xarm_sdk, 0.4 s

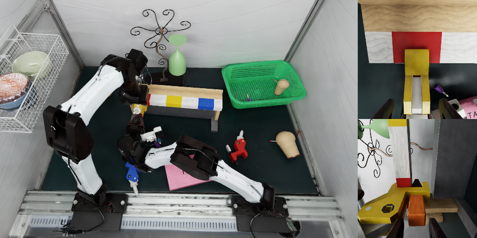R 329 178 117, 100 -9 0, 1 2 -100, 33. L 354 176 195, 20 -2 -98, -6 -100 1, 56. Camera -153 -1 861, 54 1 -84, 2 -100 0
right.set_servo_cartesian([329.3, 178.0, 117.3, -89.8, 1.2, -95.0])
right.set_gripper_position(298)
left.set_servo_cartesian([353.7, 175.8, 195.1, 179.3, -11.5, -3.6])
left.set_gripper_position(517)

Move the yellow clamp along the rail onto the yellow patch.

right.set_servo_cartesian([344.4, 177.5, 114.9, -89.9, 0.2, -94.6])
right.set_gripper_position(286)
left.set_servo_cartesian([359.8, 177.8, 172.9, 179.5, -11.6, -3.7])
left.set_gripper_position(514)
